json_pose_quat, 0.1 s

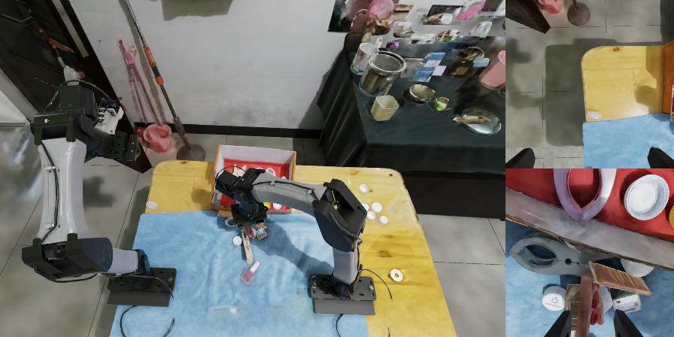R 180 -11 68, -1 -1 -100, 26 -97 1, 36. L 275 351 312, 46 -2 -89, -2 -100 1, 92. Camera -174 -13 923, 55 0 -83, 3 -100 3
{"right": {"position": [0.180, -0.011, 0.068], "rotation": [0.005, 0.992, 0.129, -0.006], "gripper": 0.036}, "left": {"position": [0.275, 0.351, 0.312], "rotation": [0.008, 0.972, -0.010, 0.234], "gripper": 0.092}}

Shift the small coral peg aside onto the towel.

{"right": {"position": [0.178, -0.010, 0.067], "rotation": [0.002, 0.992, 0.128, -0.008]}}
